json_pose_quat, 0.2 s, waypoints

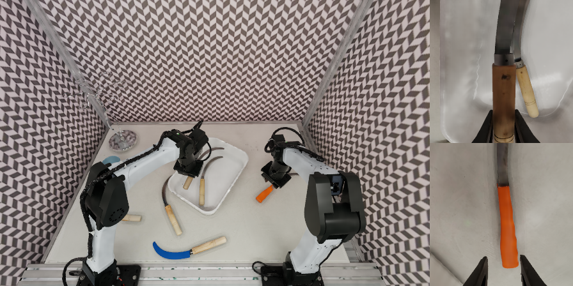R 327 -288 69, 2 1 -100, -77 -64 -2, 33. L 352 49 104, 11 -2 -99, -31 -95 -1, 23. Camera -41 -58 798, 63 1 -78, 0 -100 -1
{"right": {"position": [0.327, -0.288, 0.069], "rotation": [0.008, -0.905, 0.426, -0.006], "gripper": 0.033}, "left": {"position": [0.352, 0.049, 0.104], "rotation": [0.003, 0.986, -0.156, 0.057], "gripper": 0.023}}

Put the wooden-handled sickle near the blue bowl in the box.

{"right": {"position": [0.326, -0.292, 0.064], "rotation": [0.002, -0.902, 0.432, 0.001], "gripper": 0.034}, "left": {"position": [0.351, 0.051, 0.122], "rotation": [0.008, 0.985, -0.156, 0.076], "gripper": 0.000}}
